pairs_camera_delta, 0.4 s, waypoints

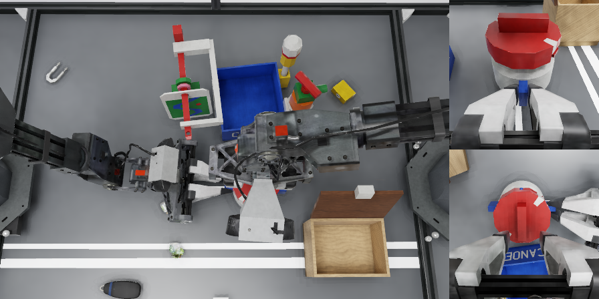R 53 48 686, 0 29 96, -100 -4 1, 35. L 2 70 783, 95 13 29, -4 96 -29, 10. Camera 821, -1 -29 -96

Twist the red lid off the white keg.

R: position x=+4 y=-3 z=+4 rotation rx=-0.3 ry=+0.5 rz=+0.4 grip=+1 | L: grip=-10
